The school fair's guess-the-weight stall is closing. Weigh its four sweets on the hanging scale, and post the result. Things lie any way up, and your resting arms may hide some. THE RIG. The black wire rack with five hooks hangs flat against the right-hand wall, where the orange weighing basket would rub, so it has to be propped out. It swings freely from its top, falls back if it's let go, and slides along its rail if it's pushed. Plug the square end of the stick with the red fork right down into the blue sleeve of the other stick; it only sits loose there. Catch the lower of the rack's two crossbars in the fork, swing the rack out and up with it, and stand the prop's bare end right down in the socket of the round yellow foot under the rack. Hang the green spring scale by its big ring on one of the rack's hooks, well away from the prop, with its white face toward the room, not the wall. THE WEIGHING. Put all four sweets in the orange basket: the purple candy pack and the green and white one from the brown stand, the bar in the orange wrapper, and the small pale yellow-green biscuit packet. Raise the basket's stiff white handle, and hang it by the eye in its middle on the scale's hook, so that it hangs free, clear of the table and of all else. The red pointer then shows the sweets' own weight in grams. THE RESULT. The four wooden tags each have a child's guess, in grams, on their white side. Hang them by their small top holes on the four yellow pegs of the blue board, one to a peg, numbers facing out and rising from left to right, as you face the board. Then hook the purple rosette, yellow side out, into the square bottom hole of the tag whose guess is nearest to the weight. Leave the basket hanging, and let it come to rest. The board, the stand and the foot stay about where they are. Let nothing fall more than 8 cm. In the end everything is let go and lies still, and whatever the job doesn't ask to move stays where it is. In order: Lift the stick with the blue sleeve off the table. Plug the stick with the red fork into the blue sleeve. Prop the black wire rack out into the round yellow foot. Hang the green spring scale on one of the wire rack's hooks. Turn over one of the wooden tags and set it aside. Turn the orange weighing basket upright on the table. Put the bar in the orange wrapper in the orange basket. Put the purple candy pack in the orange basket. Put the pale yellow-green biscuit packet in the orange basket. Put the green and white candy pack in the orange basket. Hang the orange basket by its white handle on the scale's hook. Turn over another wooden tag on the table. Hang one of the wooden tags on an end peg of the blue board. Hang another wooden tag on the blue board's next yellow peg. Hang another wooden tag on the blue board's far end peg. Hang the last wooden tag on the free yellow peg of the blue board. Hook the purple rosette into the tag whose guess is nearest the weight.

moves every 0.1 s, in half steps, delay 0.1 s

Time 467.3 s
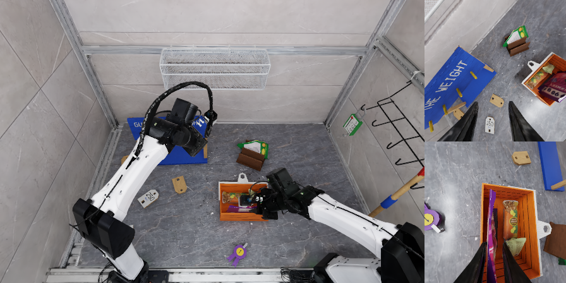C550 R539699338447582522502475597024 L492651377529579554567523430046

R504510499
R504508499
R502504499
hold
R507484496
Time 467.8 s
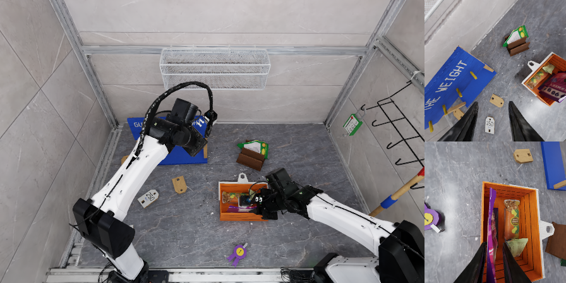C550 R539700338447582521502476597024 L492651377529579554567523430046

R512466493
R512430493
R507394498
R504382532498506506540
R509396558492512506540
